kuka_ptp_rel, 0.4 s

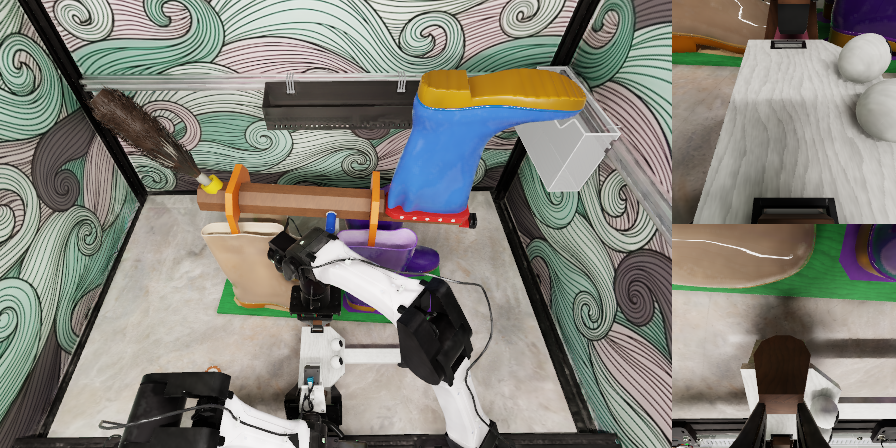R joints 48 118 105 -79 -3 49, 247 -5 113, -7 1 -100, -2 -100 -1, 22. L joints -93 113 55 -35 -61 -93, 135 0 30, 87 -1 -49, -1 -100 0, 67. Camera -127 -56 888, 64 1 -77, 0 -100 -1

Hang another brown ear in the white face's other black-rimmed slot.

R: PTP_REL {A1 0.20, A2 0.30, A3 -0.24, A4 0.30, A5 -0.38, A6 0.41}
R: GRIP(16.9)
L: GRIP(25.8)
